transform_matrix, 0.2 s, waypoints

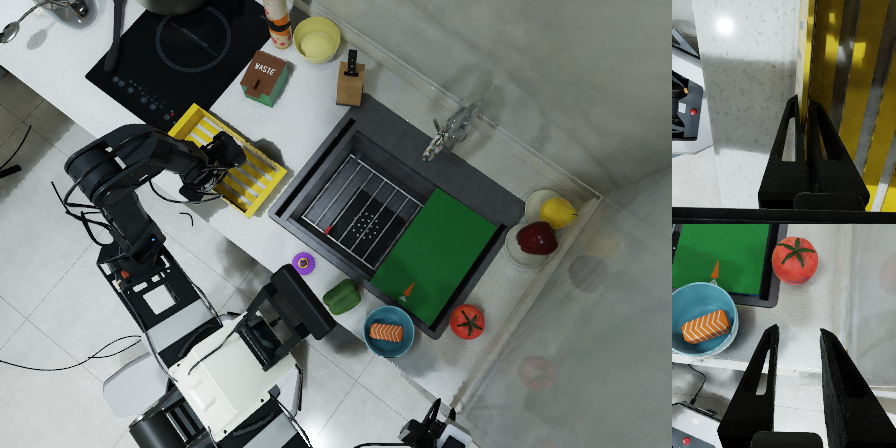R 265 -290 433, 75 27 -61, 34 -94 0, 23. L 166 386 246, -7 25 -97, 97 26 0, 2. Camera 218 -44 1320, 12 15 -98, 78 -62 0
right matrix: 0.572 0.339 0.747 0.265 0.205 -0.941 0.269 -0.290 0.794 0.000 -0.607 0.433; gripper: 0.023
left matrix: -0.247 0.967 -0.067 0.166 0.935 0.256 0.245 0.386 0.254 -0.002 -0.967 0.246; gripper: 0.002

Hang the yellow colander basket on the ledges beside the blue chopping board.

right matrix: 0.571 0.340 0.747 0.265 0.205 -0.940 0.271 -0.290 0.795 -0.001 -0.607 0.433; gripper: 0.024
left matrix: -0.243 0.968 -0.058 0.167 0.936 0.250 0.247 0.386 0.253 0.006 -0.967 0.248; gripper: 0.000
